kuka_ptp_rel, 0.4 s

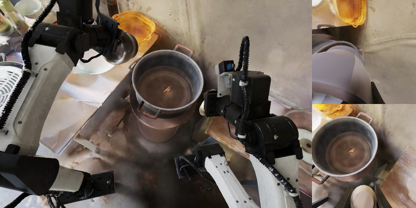R joints -2 36 60 -69 2 3, 178 -241 260, 70 -6 -71, -9 -100 0, 33. L joints -22 94 98 -43 18 -75, 406 7 322, 58 -57 -59, 39 -44 81, 21. Camera -28 4 727, 40 -13 -91, -20 -98 5

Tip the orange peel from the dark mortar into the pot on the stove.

R: GRIP(0.0)
L: PTP_REL {A1 4.27, A2 6.10, A3 5.77, A4 -11.59, A5 -2.46, A6 7.21}
L: GRIP(0.0)
